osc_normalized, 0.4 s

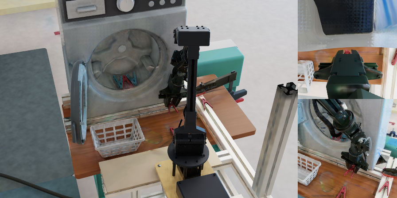R 299 -59 78, 18 13 -97, -3 -99 -14, 18. Camera -645 296 915, 74 -22 -63, -29 -96 0

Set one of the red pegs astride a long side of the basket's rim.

[-0.041, 0.263, 0.164, 0.118, -0.187, 0.257, 0.54]
